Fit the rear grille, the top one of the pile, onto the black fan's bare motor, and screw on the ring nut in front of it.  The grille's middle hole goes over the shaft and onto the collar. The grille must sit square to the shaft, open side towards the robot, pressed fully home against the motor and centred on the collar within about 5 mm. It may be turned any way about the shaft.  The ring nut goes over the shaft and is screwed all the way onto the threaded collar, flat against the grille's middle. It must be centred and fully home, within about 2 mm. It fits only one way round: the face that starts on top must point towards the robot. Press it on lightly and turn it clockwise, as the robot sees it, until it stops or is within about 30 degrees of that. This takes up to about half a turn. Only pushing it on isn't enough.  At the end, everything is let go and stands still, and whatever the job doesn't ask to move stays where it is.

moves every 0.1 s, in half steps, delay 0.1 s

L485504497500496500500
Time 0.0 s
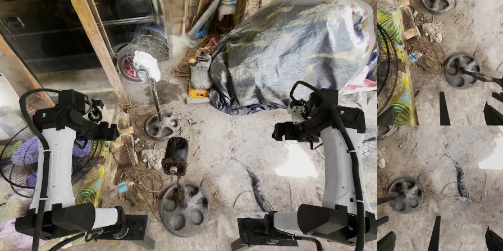C548 R595634356503588547600498497092 L412633352499587549600502499092

L467506495498490499500
L437512489498482496500
L417516488499476494500
L399524483499474494500
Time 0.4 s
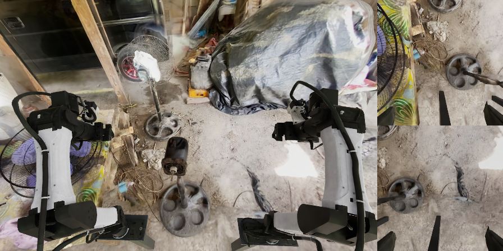C548 R595634356503588547600498497092 L405634350495588548600501509092

L387528482500474493500
L381528480503474492500
L379530479503474492500
L381530476506476492495
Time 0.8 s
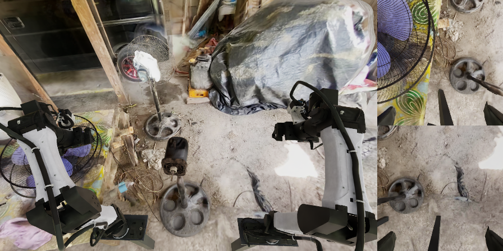C548 R595634356503588547600498497092 L385639345488589544595497532092

L382530474508476491495
L382532471510478492490
L384532473511478491493
L383534470513478492490
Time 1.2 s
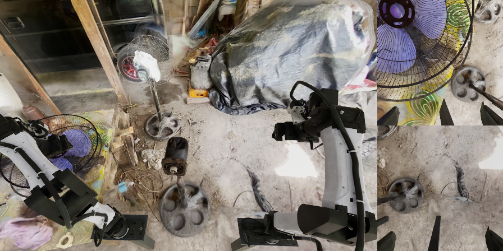C548 R595634356503588547600498497092 L364645338483589543586492551083

L380530470516478494493
L379524469519478496490
L379518469521476497493
L376516470523476498489
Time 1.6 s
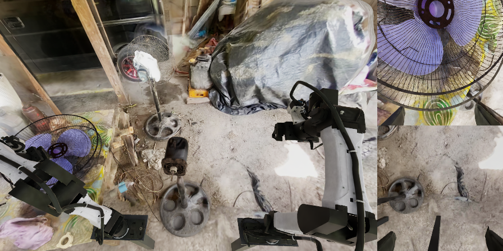C548 R595634356503588547600498497092 L344655331481588543574484565070

L376516470526474498492
L375520467527470496490
L375522467529468496493
L385520471532468492490
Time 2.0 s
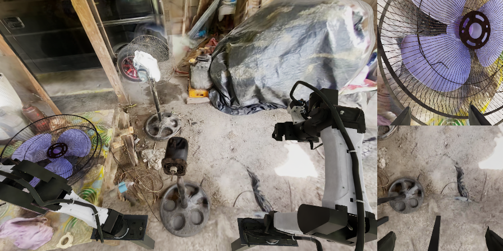C548 R595634356503588547600498497092 L324662323476585547561476575057

L394520475534468492492
L415516486533472491495
L433514496531474490500
L456512512523484494500
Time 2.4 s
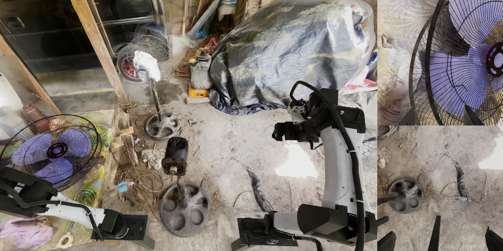C548 R595634356503588547600498497092 L309671318472580553545463581048

L474512521517492499500
L487508520511498502500
L498514518508500498500
L503510514507502497500
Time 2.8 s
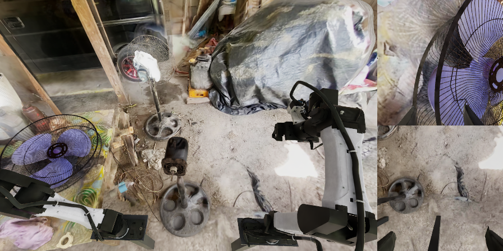C548 R595634356503588547600498497092 L304674319469577555539457582048

L501504513506502499500
L501502513506504499500
L501502513504504501500
L501500513504504501500
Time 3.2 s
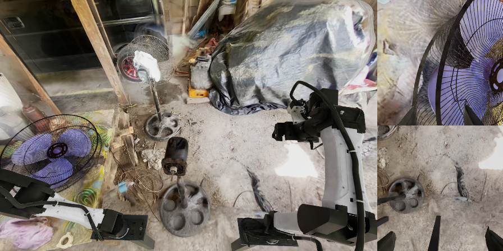C548 R595634356503588547600498497092 L304674319469577556538457582048

L501502513504504501500
L501500513504504501500
L501500513504504501500
L500500514504504501500
L501500513504504501500
L501500513504504501500
L501500513504504501500
L501500513504504501500
L500500514504504501500
L501500513
L501502510
L500502507
L500504507
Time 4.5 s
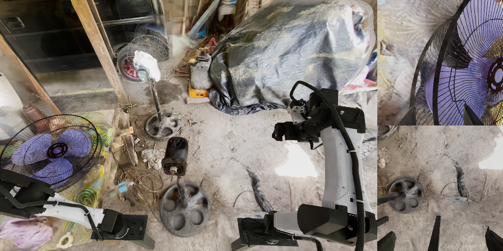C548 R595634356503588547600498497092 L305674320469576557539456581048

L500504507
L501504506
L501504506
L501502506
L500502507
L498520513
L496534521503502502500
L499534519
L505534518502502497495
L501530517501502498495
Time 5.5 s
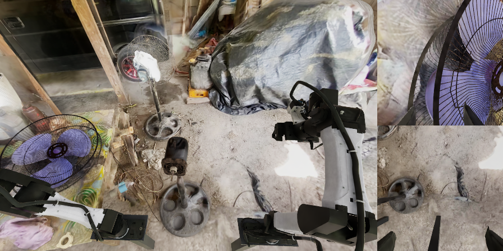C548 R595634356503588547600498497092 L304678322468575557540456580046

L499530516
L500530514
L499526512
L499524512
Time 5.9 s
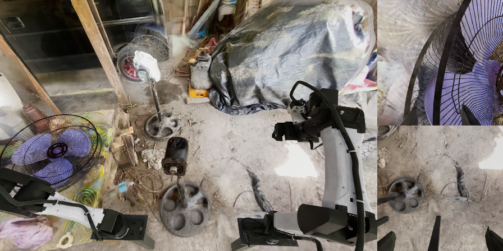C548 R595634356503588547600498497092 L303682324468575558541456580043

L501520510
L501520510501500498500
L499520509
L500520507501500498494
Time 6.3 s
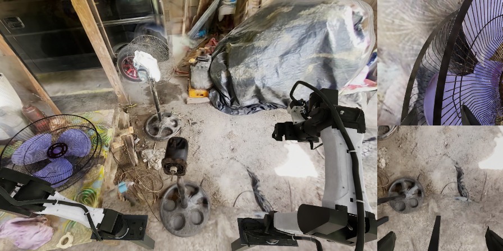C548 R595634356503588547600498497092 L303684325468575558541455580043

L503518507501502498494
L503512507501502498460
L501508506500502500463
L501506506500502500487
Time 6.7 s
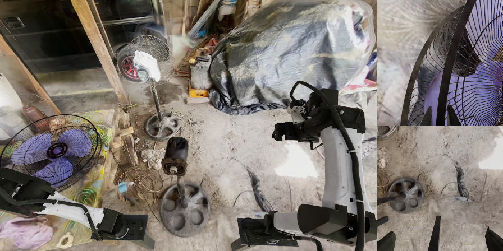C548 R595634356503588547600498497092 L303686325468575558541456580011

L501496510504502501493
L501494510506502499493
L501492510506502499493
L501492510
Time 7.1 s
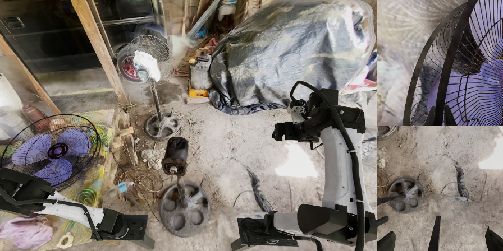C548 R595634356503588547600498497092 L303687325468576557541457581008

L501492510
L501492510
L501492510
L501492510
L501492510
L501492510
L501492510
L499492509
L500492507
L498492503
L498490503
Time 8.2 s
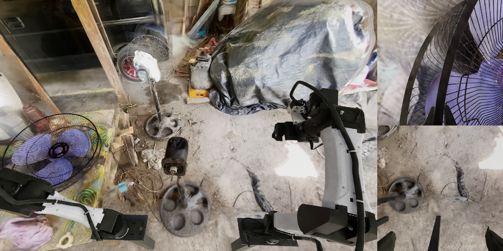C548 R595634356503588547600498497092 L304687326469576558541456580008

L496490502
L496490502
L496490502
L496490502
L496490502
L497480505503500502493
L497468508506500502493
L497448512509502504493
L496426517513502506493
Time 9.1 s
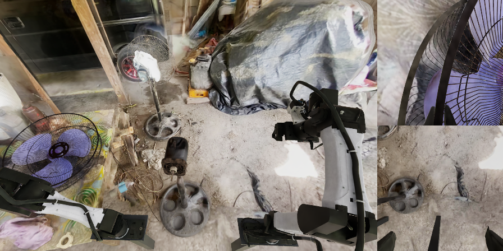C548 R595634356503588547600498497092 L304687326470576558540455580008

L497396522519504508493
L501372527525506509493
L508344527523508516493
L517324526520510521493
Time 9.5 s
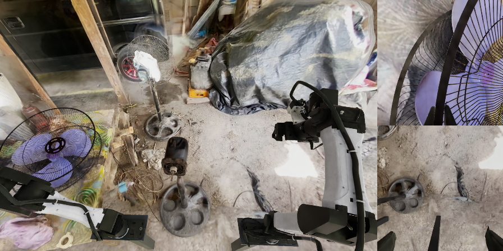C548 R595634356503588547600498497092 L304678328472574561540451578008

L538314526519514529493
L555304530518516541493
L578306535518520546493
L595320537515524542493
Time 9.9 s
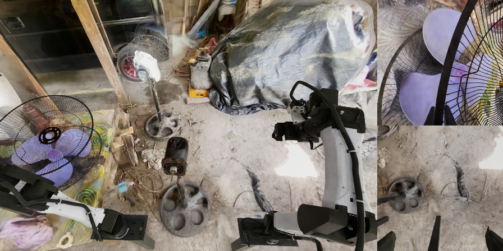C548 R595634356503588547600498497092 L307659331468569565547451574008

L607348538514524536493
L609372535512524529493
L613388530511522527493
L615390529510520528493
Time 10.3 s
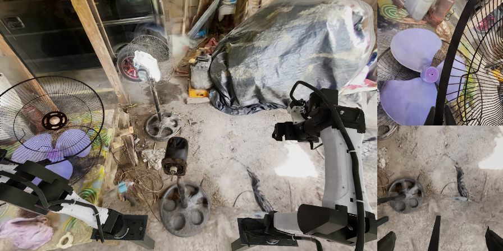C548 R595634356503588547600498497092 L321637337465559573563458565008

L622392526510520528493
L625394526511520527493
L627402523511520527493
L627410523509518526493
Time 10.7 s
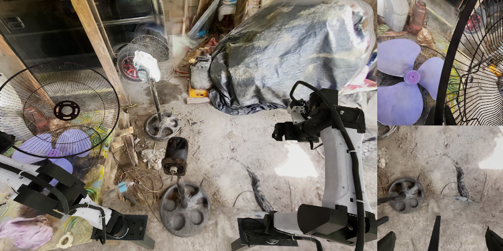C548 R595634356503588547600498497092 L337621343465551578575465556008

L626416520510518524493
L626420517510516524493
L623426510510516524493
L623432508509514523493
